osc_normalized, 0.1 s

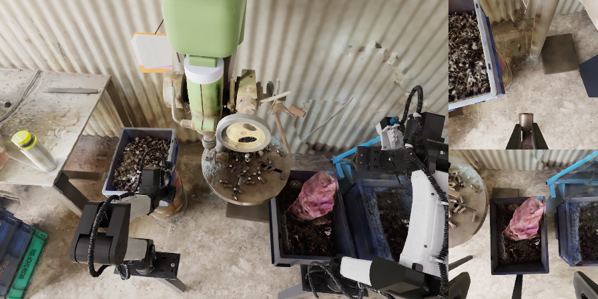R 276 -351 308, 49 2 -87, 0 -100 -2, 94. L 287 294 0, 60 -12 -79, -20 -98 0, 10. Camera -131 46 929, 55 4 -83, 8 -100 1

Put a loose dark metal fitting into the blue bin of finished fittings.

[0.000, 0.000, 0.000, 0.000, 0.000, 0.000, -1.00, 0.035, 0.035, -0.023, -0.001, -0.011, 0.013, 1.00]
